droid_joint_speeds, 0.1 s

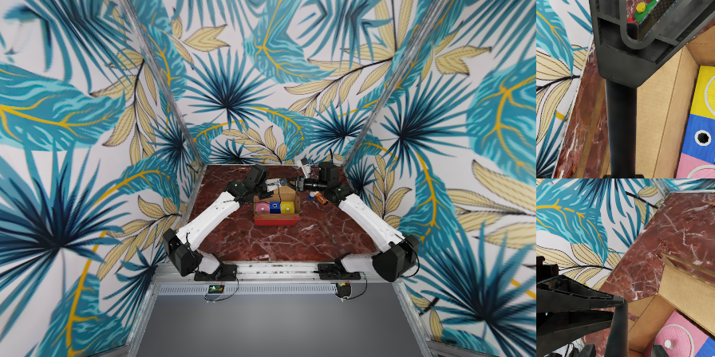R joints 25 78 72 -19 -40 26, 323 -40 332, 36 87 -32, 58 -48 -65, 33. L joints -40 83 86 -41 0 45, 325 33 300, 59 -49 -64, -80 -25 -54, 12. Camera -105 62 890, 63 -2 -78, -1 -100 2

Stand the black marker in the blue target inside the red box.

[0.00, 0.00, 0.00, 0.00, 0.00, 0.00, 0.64, 0.00, 0.00, 0.00, 0.00, 0.00, 0.00, 1.00]
